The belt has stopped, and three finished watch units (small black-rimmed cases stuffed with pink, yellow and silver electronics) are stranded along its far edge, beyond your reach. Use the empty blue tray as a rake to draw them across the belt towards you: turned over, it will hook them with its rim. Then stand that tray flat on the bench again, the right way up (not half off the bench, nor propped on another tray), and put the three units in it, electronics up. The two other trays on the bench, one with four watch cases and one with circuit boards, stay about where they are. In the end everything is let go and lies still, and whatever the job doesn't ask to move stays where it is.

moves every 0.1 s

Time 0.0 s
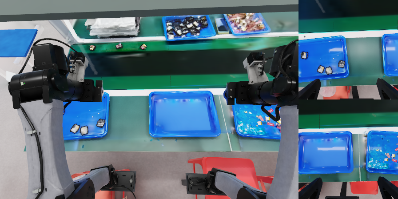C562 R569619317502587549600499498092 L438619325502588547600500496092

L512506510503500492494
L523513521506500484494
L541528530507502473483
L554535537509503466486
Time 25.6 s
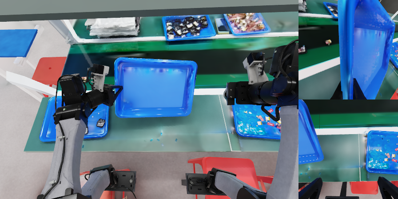C562 R569620317502587549600499498092 L462634339561546565579462452012

L541568478456501477490
L542566475455500479490
L542564474455500480490
L542562473456501482490
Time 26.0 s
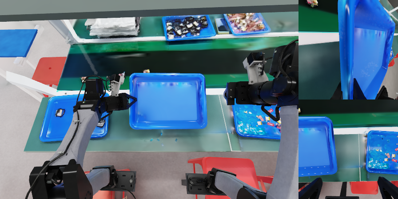C562 R569620317502587549600499498092 L476658333570559539570432477012

L537555474461502485490
L533547476468503487490
L525536483480503490490
L519529489490503491490
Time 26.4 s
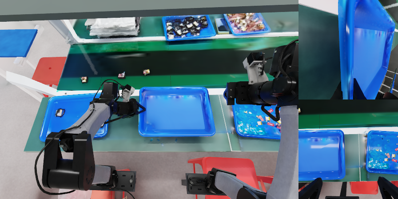C562 R569620317502587549600499498092 L484675329573565520567425499012

L513526492496503491490
L510526493498503492490
L508526490497503493490
L507525488496503494490
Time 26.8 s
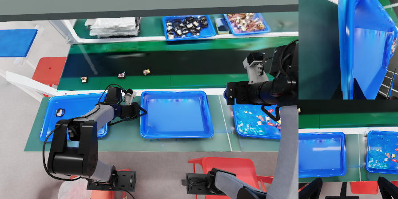C562 R569620317502587549600499498092 L485684329573565519566425500012

L505524484493502495490
L504524480491502497490
L502519480491501498490
L500518479491501500490
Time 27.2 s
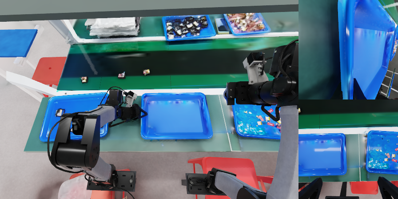C562 R569620317502587549600499498092 L485689329574565519566425500012

L500514477490501500517
L499512475488500500517
L499509474488500500526
L500507473487501500512
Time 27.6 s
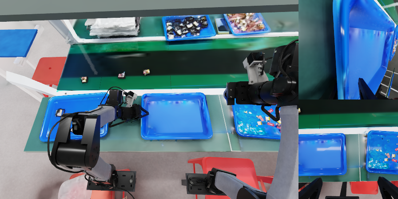C562 R569620317502587549600499498092 L485688329575564519565424500036

L492506467487504500507
L483505462487506501500
R495503515502502500500 L472498458485506500500
R489506529504504501500 L464490457483504499500
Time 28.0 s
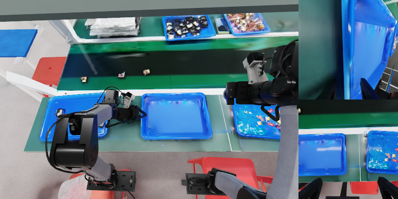C562 R569620317502587549600499497092 L482688327575564515565424500040

R474516549505503501500 L467476466486501499500
R463526564506502501500 L475463476490501498500
R454534568505501501493 L466462498497499507505
R452535568506502501493 L451467515501497517505
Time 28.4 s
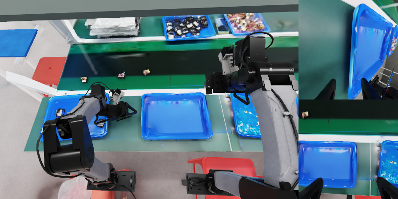C562 R554629334497588548600501503087 L468679329571569517569428504044

R451533566507502501494 L440474526503495523509
R449532565508502500500 L437478529504495524506
R448531564509502500500 L436488529502496523509
R446530564510503500500 L434498530499496522506
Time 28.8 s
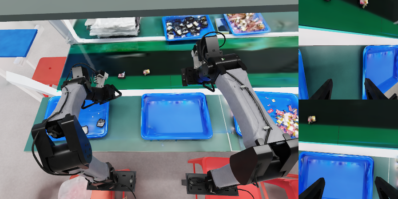C562 R537644351495588548600501508083 L447667348549579535585447500055

R445525565512503501495 L432508528496495522509
R443518567515503502495 L432511526496495522506
R442514568518503502495 L431512526496495522509
R441513567518503502500 L430513528497495522506
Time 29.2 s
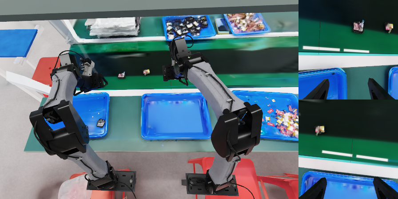C562 R519656368494585553599500511077 L426666364527586543595468504066

R439515566519503503500 L428514530497495522500
R439516565519503503500 L427515530498495522500
R438518561519503503500 L428514532500495522500
R438518558519502503500 L430514532501495521500
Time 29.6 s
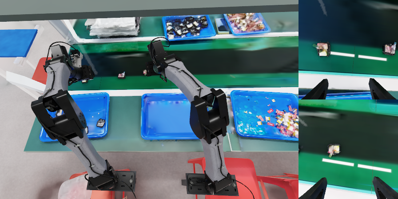C562 R499667385492578562599500513076 L405667379505587548599489510067

R448516546516501503500 L444513525501496516500
R458515534512501503500 L457513519500497511500
R477504523509502503500 L475512507498499506500
R489495518508504502500 L485511500497500503500
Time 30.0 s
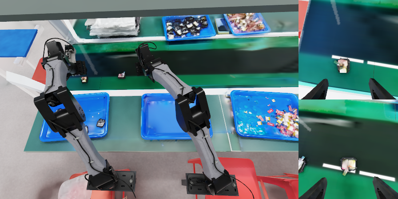C562 R487674393490573567599500516076 L394668387494585552599499513067

R496491513507504502500 L492511494496500501500
R497490512507504502500 L493511493496500500500
R497494510505503502500 L493511493496500500500
R497495510505503501500 L493511493496501500500
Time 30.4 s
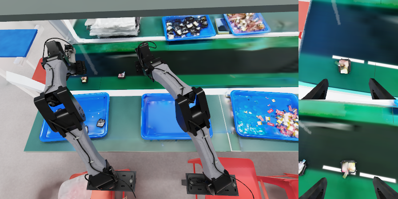C562 R487673395490571569599500514076 L393668387493585552599500513067

R497496508504503501500 L494511493496500500500
R497498506503502501500 L497510493496500500500
R498501502 L501506495497500499500
R498502500 L503504496
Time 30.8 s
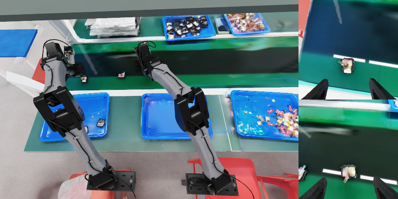C562 R487672397491569572599500512076 L391670386492586551599501513067

L503503496
L503503497
L502502498
L502501499
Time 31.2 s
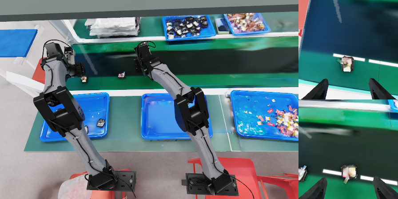C562 R487672397491569572599501512076 L392670386493586550599501513067

hold
hold
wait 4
R496508506501497501500 L496508509502499501500
R493515513504495502500 L491516517505497503500
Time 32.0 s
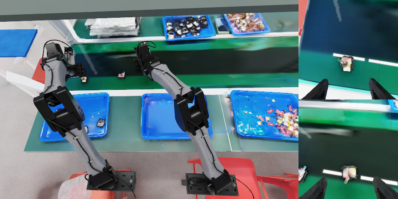C562 R487672397491568572599501512076 L392671385493587549599500513067

R493532515503494501500 L490533520505496503500
R497544515502494501500 L490544521505495503500
R500544509500495500500 L493544514503495502500
R502540503498496499500 L495538509502496501500
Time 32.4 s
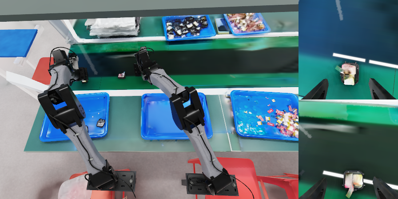C562 R484685400488567573599501515076 L390685388492587549599500516067

R504529502499496499500 L497524508503497501500
R504521502499497500500 L497516508504498502500
R505520501499497499500 L498515506502498502500
R507524499497498499500 L500520503
